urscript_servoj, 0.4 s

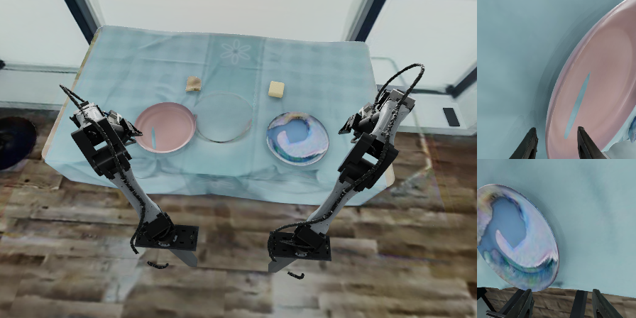R joints -31 124 114 -83 -22 -10, 381 -389 124, 17 34 -93, -34 -86 -38, 56. L joints 40 123 90 -59 34 4, 364 411 39, 34 -44 -83, 49 -67 56, 41. Camera -187 -8 986, 46 1 -89, 7 -100 2
servoj([-0.5467, 2.1563, 1.9911, -1.4446, -0.3847, -0.1803]) # right
rq_move(101) # right
servoj([0.6956, 2.1512, 1.5714, -1.0231, 0.5903, 0.0668]) # left
rq_move(143) # left

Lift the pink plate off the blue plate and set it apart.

servoj([0.7234, 2.1235, 1.6728, -1.1612, 0.5477, 0.0976]) # left
rq_move(123) # left
